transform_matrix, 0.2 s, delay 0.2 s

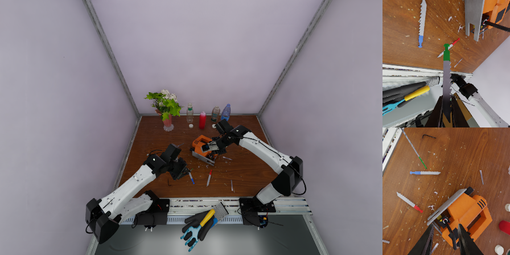R 258 -33 207, 3 51 -86, 92 33 22, 34. L 140 98 185, 6 -62 -78, 60 -60 53, 11. Camera -116 87 895, 63 -1 -78, -1 -100 1
right matrix: -0.393 0.919 0.027 0.258 0.796 0.325 0.511 -0.033 0.461 0.223 -0.859 0.207; gripper: 0.034
left matrix: 0.799 0.598 0.061 0.140 0.498 -0.602 -0.624 0.098 -0.336 0.529 -0.779 0.185; gripper: 0.011

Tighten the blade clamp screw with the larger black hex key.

right matrix: -0.504 0.862 -0.053 0.308 0.856 0.506 0.106 -0.075 0.118 0.008 -0.993 0.168
left matrix: 0.900 -0.019 0.436 0.142 0.185 -0.889 -0.419 0.073 0.395 0.458 -0.796 0.158; gripper: 0.000
